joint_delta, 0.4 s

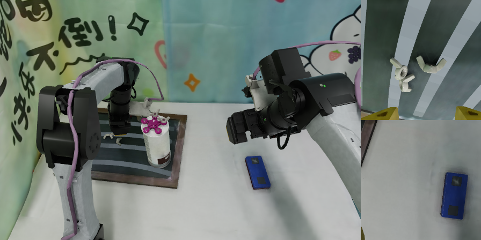R joints 18 71 82 -73 1 1, 262 -147 261, 44 13 -89, 29 -96 0, 90. L joints -4 117 96 -71 -13 67, 387 241 92, 0 23 -97, -95 -31 -7, 41. Camera -118 -2 726, 65 5 -76, 7 -100 -1

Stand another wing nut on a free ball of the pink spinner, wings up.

R500500500500500500499 L486532481513454534501
